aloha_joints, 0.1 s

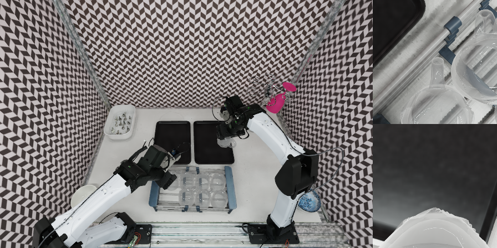R joints 23 107 103 -67 -2 8, 390 -135 183, 28 16 -95, 28 -96 -8, 73. L joints -38 60 50 -46 2 9, 212 134 162, 39 -37 -84, -73 -68 -4, 78. Camera -112 52 887, 63 0 -78, 0 -100 0
[-0.668, 1.049, 0.868, -0.811, 0.034, 0.154, 0.85, 0.396, 1.868, 1.802, -1.164, -0.031, 0.131, 0.80]

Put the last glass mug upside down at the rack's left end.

[-0.654, 0.981, 0.870, -0.759, 0.087, 0.208, 0.86, 0.389, 1.906, 1.921, -1.337, -0.112, 0.237, 0.35]
